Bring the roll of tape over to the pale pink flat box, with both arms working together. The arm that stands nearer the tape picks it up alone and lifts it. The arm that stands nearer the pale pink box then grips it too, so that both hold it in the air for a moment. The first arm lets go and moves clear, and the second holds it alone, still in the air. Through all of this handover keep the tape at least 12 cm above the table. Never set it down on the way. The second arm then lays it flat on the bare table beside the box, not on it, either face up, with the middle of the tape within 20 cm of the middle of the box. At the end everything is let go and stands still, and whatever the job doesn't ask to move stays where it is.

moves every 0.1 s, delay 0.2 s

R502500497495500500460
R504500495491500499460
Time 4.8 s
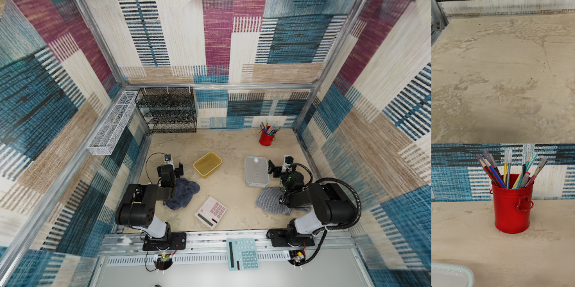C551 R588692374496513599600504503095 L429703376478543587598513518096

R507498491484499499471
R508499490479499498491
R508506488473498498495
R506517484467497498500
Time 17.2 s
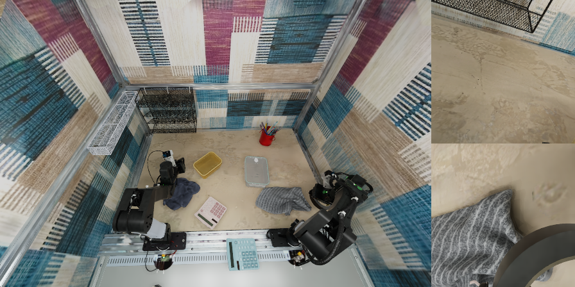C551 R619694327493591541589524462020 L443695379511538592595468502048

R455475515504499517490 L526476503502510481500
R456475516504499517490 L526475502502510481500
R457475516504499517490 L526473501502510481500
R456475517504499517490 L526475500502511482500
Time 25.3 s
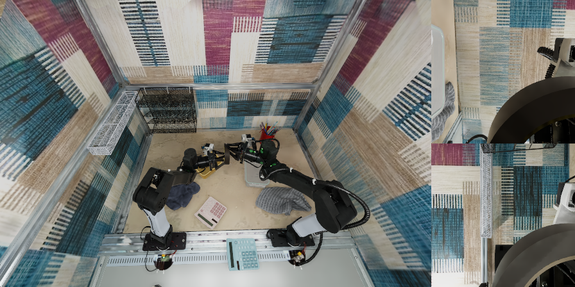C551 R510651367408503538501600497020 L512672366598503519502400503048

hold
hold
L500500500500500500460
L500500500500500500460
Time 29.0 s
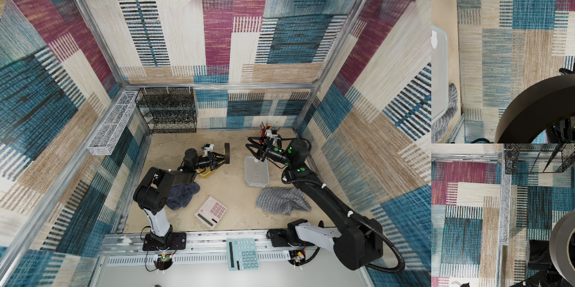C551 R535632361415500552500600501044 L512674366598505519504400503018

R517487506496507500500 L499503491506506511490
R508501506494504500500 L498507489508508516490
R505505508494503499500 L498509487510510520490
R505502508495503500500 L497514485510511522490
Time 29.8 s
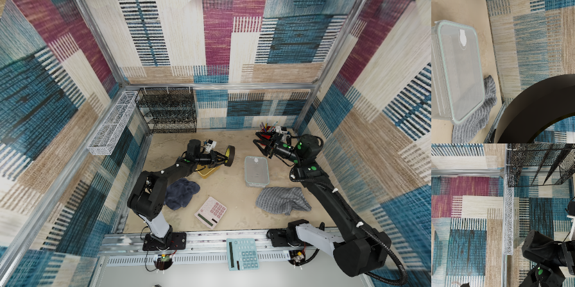C551 R541625361418501558501600499044 L512676365594532511533407484018

R502503503 L494524478508511526490
R501501502 L493524479508511526490
L492524480507511526490
L492524481507511527490
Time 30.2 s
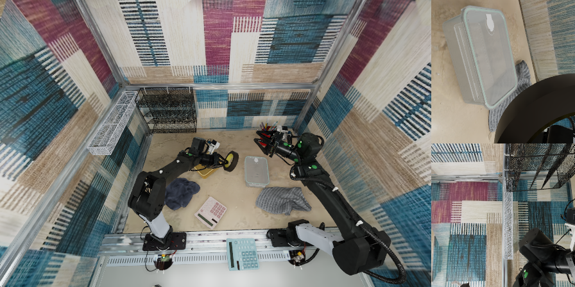C551 R541626363419502559501600497044 L512680362586550507550418472018

L492527482506510527490
L491529483506510527490
L490531484505510528490
L489530485505509528490
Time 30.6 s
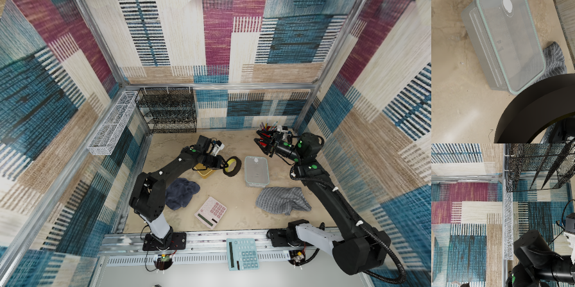C551 R541626363420503559501600497044 L512682359573568507564436457018

L489528485506509528490
L489527485506509527490
L488528486506509528490
L488528488506508528490
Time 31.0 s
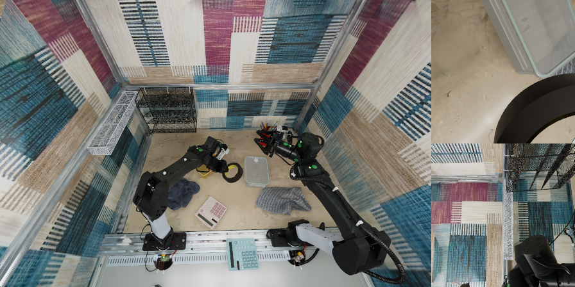C551 R541626363420503559501600497044 L511687355553584508572460444018

L487531488507508528490
L486534489507508528490
L486543491505506524490
L487551493504504520490
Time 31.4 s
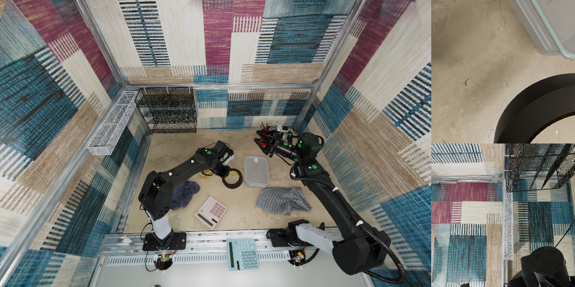C551 R541626363420503559501600497044 L511692352535593512573481435018

L487555494502502517490
L488545494501501512490
L492538496500501508490
L494532497500500505490
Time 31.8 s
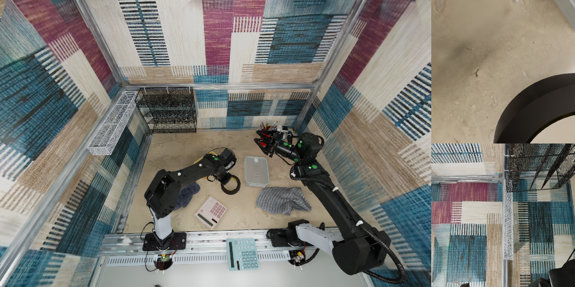C551 R541626363420503559501600497044 L509704350519597516572497430018

L496532497499500504490
L495533494498500504490
L494530493497500504490
L494526492497500504490
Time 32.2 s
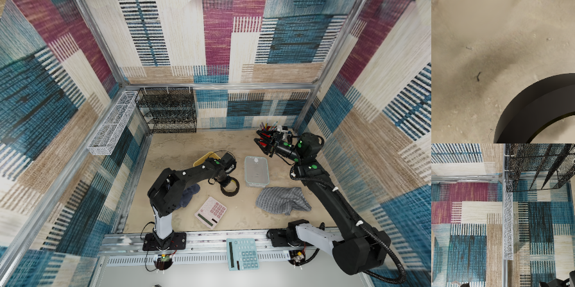C551 R541626363420502559501600497044 L509710351517597518571501430018

L495523493497500504490
L494524492497500504490
L493525491497500504490
L492525490496500505490
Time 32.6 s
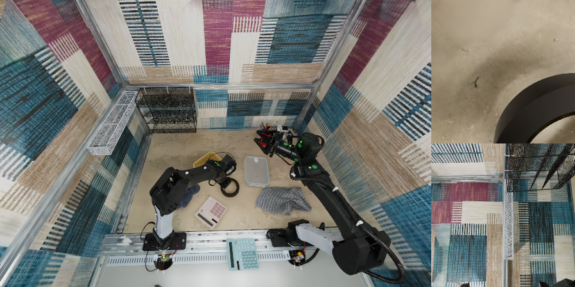C551 R541626363420502559501600497044 L509714352517597519571501430018

L492522490496501505490
L493518490496501504490
L493516490497500504490
L492515489496500504490
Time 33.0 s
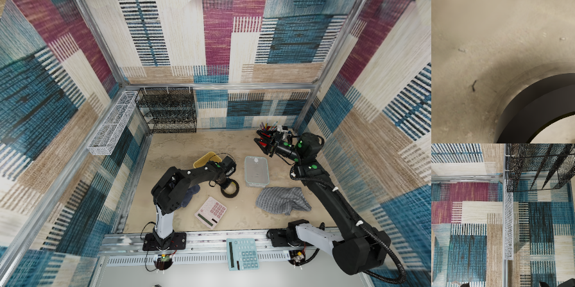C551 R541626363420502559501600497044 L509717352517597519571502430018

L492515489496500505490
L491514489496500505490
L492513490496500504490
L493510492497500503490
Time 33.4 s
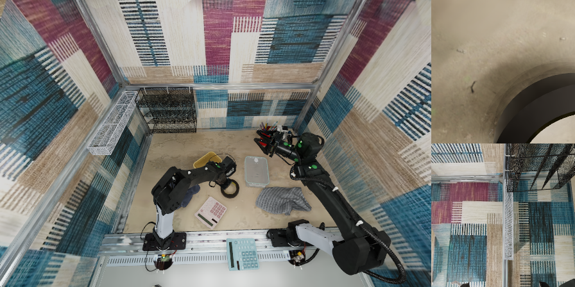C551 R541626363420502559501600497044 L509718351516597519571502429018

L496505496498499502490
L498501498
hold
hold
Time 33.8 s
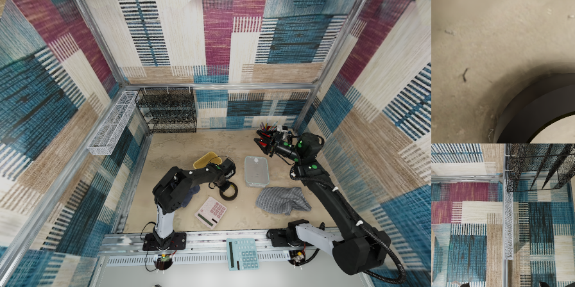C551 R541626363420502559501600497044 L508721349514598517570502429018

hold
hold
hold
L501499501500500500525
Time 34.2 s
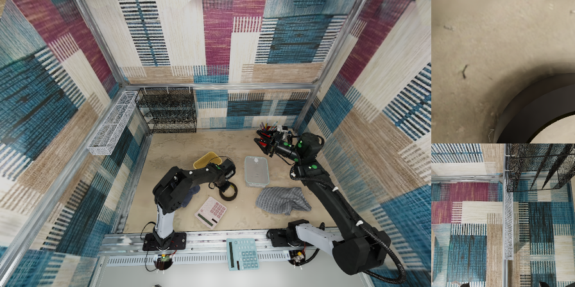C551 R541626363420502559501600497044 L507721349513598516571502429018

L501499501500500500525
L501499501500500500521
L501499501
hold
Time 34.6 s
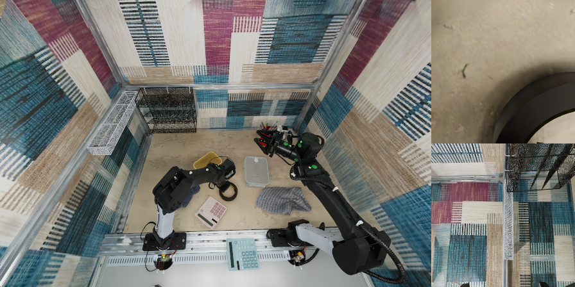C551 R541626363420502559501600497044 L507721349513598516571502429042

hold
L498488498
L495475495
L491455492
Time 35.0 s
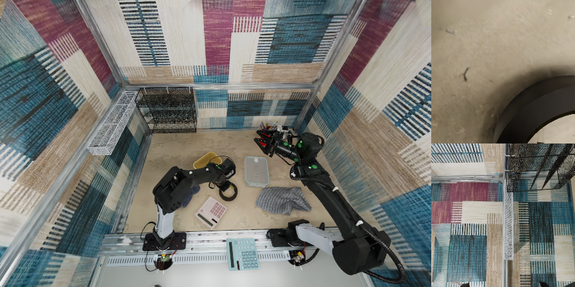C551 R541626363420502559501600497044 L508720349514598516571502429042

L489436489
L487423488502500498500
L485422485
L485449486
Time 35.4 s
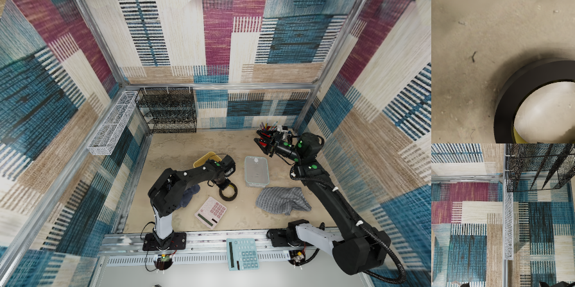C551 R541626363420502559501600497044 L506709348513598516571502429042

L486476487498500502500
L488496489497500503500
L491500492498500503500
L494499495
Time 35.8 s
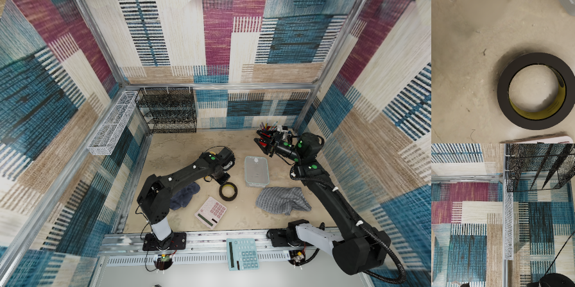C551 R541626363420502559501600497044 L505693346515597518571502429042

L495498497
L496498498
L497497499
L498497499
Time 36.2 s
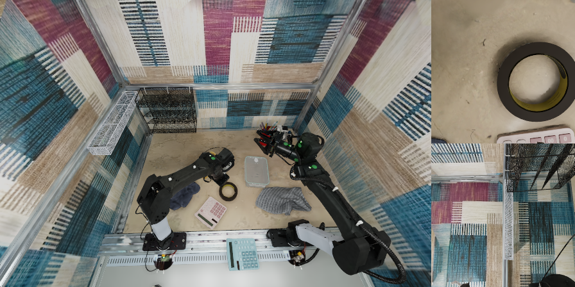C551 R541626363420502559501600497044 L503693345513598516571502429042

L499498500
hold
hold
hold
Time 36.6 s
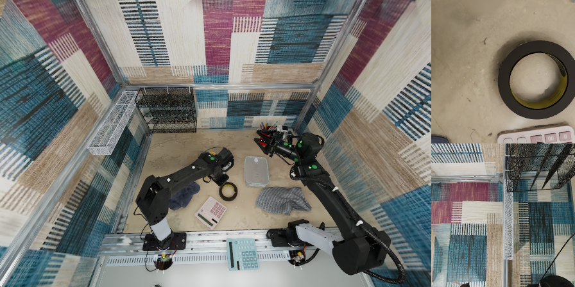C551 R541626363420502559501600497044 L503693344513598517571502429042

hold
hold
hold
hold
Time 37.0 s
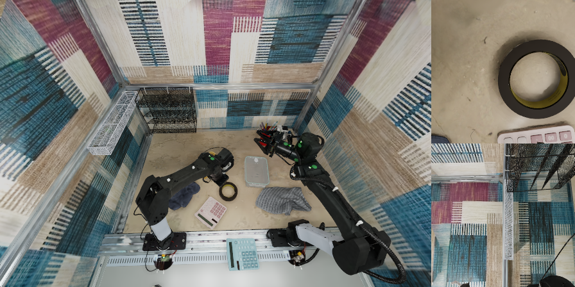C551 R541626363420502559501600497044 L503693344513598517571502429042

hold
hold
hold
hold
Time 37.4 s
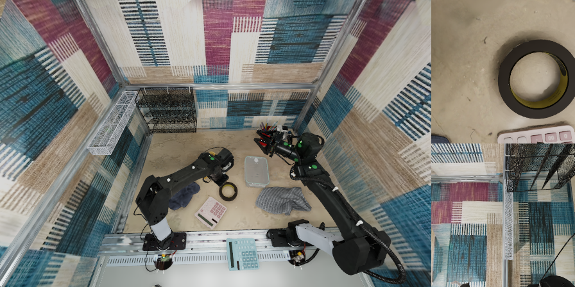C551 R541626363420502559501600497044 L503693344513598517571502429042

hold
hold
hold
hold
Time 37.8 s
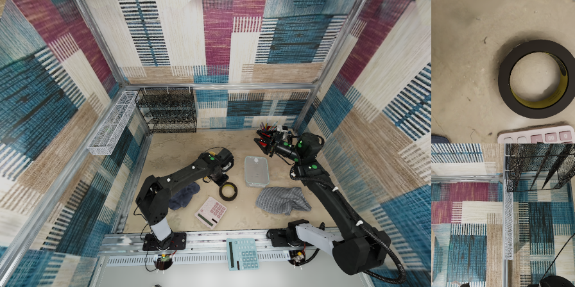C551 R541626363420502559501600497044 L503693344513598517571502429042

done
